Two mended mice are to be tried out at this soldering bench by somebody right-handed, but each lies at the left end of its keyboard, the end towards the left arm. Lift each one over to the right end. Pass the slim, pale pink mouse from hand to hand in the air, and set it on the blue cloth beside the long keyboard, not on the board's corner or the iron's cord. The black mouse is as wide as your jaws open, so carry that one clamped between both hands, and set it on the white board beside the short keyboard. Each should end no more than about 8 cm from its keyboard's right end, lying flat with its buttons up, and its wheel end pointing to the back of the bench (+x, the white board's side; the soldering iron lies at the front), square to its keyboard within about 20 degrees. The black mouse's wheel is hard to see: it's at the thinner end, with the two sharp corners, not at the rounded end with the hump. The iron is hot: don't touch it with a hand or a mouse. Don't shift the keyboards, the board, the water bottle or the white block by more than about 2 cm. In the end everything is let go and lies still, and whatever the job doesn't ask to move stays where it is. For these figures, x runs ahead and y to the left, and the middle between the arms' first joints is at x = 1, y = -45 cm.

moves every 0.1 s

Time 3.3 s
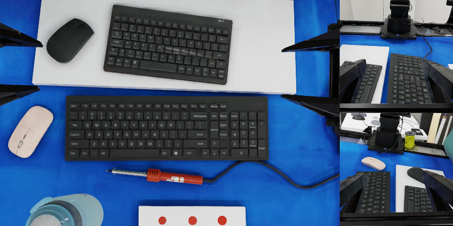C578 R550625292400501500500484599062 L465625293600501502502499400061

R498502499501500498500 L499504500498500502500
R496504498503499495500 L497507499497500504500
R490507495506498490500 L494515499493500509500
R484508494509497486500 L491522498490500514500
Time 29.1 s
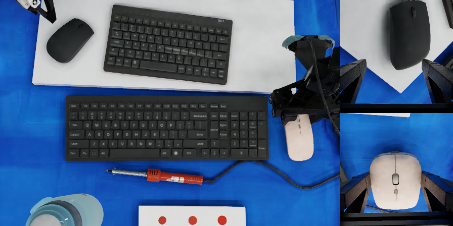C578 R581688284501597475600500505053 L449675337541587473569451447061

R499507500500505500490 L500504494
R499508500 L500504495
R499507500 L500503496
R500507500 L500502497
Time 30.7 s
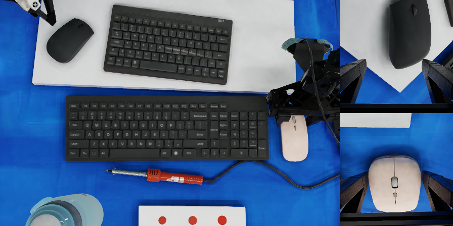C578 R580692284499597475600501500060 L449676336541587472570450448061

hold
hold
hold
hold
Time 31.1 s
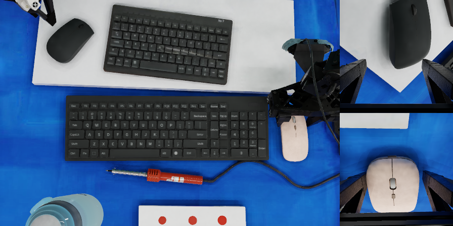C578 R580692284500597475600500500060 L449676336541587472570450448061

hold
R499499501
R498498502
R498495506
R497492510
R494487514
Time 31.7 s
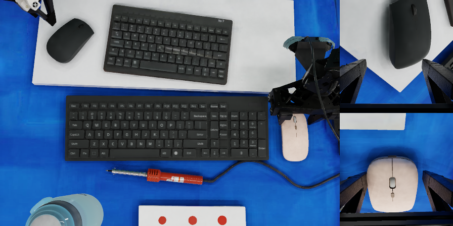C578 R581691285501597475600500500060 L449676336541587472570450448061

R492482515
R492474512
R493467510
R492465508503497505500
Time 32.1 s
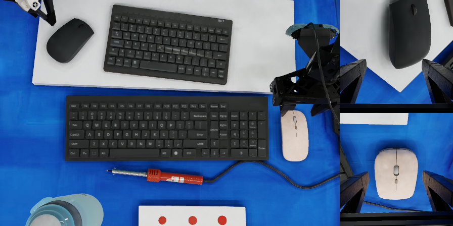C578 R580683289500597475600500501060 L449676336541587472570450448061

R489464508506495511500
R477466510508491513500
R466468512510488514500
R457478513509487509500
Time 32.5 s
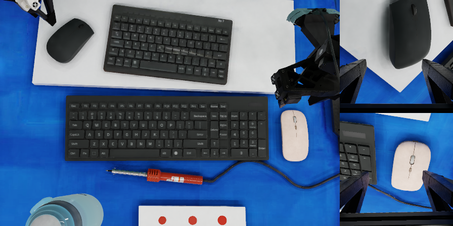C578 R573673292490598483599513512060 L449676336541587472570450448061

R455486513508487505500
R454493513507488502500
R454495512507488502500
R453496512507489503500
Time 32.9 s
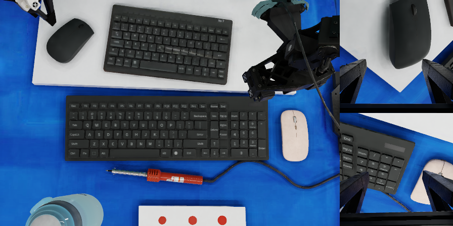C578 R559671296490599490596513526060 L449676336541587472570450448061

R452496513508489503500
R452496513508489504471
R452496513508490504471
R452495513508490504482
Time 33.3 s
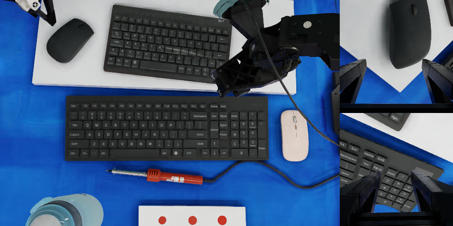C578 R545672299489599497592512539033 L449676336541587472570450448061

R466495510505493504500
R466495509505493504500
R461494511506493505500
R454494512508491506500
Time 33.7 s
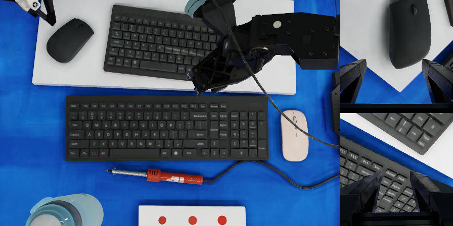C578 R534672303486599502588511546032 L449676336541587472570450448061

R466494509506493505500
R465493509506493505500
R460493511507493506500
R453492513508491507500
